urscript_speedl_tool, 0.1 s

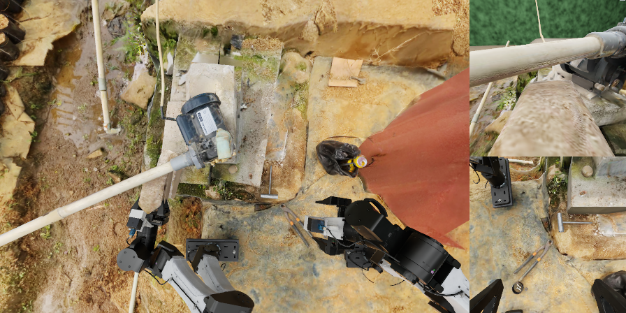R 220 653 -126, -49 87 2, 15 6 99, 94. L -257 707 -52, 15 1 99, 99 0 -15, 54. Camera 945, -2 100 8, 100 2 0

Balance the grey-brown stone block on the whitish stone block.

speedl(in_tool([0.000, 0.000, 0.000, 0.00, 0.00, 0.00]), a=5) # right
rq_move(1) # right
speedl(in_tool([0.015, 0.014, 0.047, 0.03, 0.02, 0.08]), a=5) # left
rq_move(220) # left
